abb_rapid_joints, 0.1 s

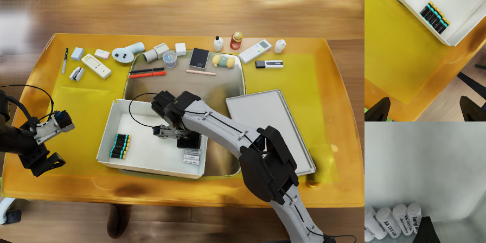R joints 42 138 115 -72 13 -37, 356 -37 21, 9 -21 -97, 98 -17 13, 2. L joints 16 89 79 -75 16 73, 291 348 165, 16 -24 -96, -84 -54 0, 92. Camera 36 21 818, 44 -3 -90, -6 -100 0
T_ROB_R: MoveAbsJ [42.1,137.9,115.3,-71.8,12.7,-36.8], vmax, fine, tool0;
T_ROB_R: g_MoveTo 2.2;
T_ROB_L: MoveAbsJ [16.4,89.4,79.5,-75.1,16.2,73.3], vmax, fine, tool0;
T_ROB_L: g_MoveTo 91.6;

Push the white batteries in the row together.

T_ROB_R: MoveAbsJ [42.8,138.3,115.9,-73.9,12.4,-36.6], vmax, fine, tool0;
T_ROB_R: g_MoveTo 1.2;
T_ROB_L: g_MoveTo 92.0;
